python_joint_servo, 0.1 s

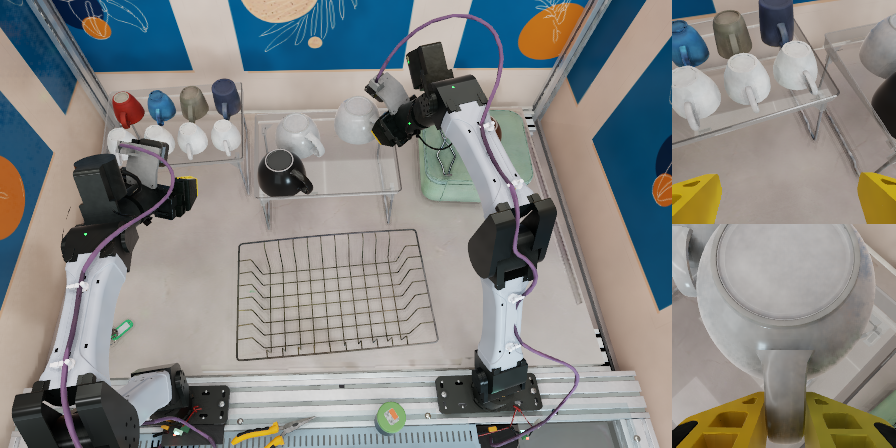R joints 15 120 127 -63 -19 -25, 486 -119 236, 41 44 -80, 72 -69 -2, 16. L joints 8 65 57 -24 20 11, 362 291 261, 83 -23 -51, -27 -96 1, 70. Camera -144 2 964, 49 -2 -87, -4 -100 0
right.servo_j([0.262, 2.095, 2.210, -1.104, -0.330, -0.442])
right.gripper.move(0.016)
left.servo_j([0.138, 1.141, 1.000, -0.416, 0.348, 0.192])
left.gripper.move(0.070)

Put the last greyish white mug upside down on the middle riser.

right.servo_j([0.251, 2.105, 2.165, -1.041, -0.323, -0.449])
right.gripper.move(0.000)
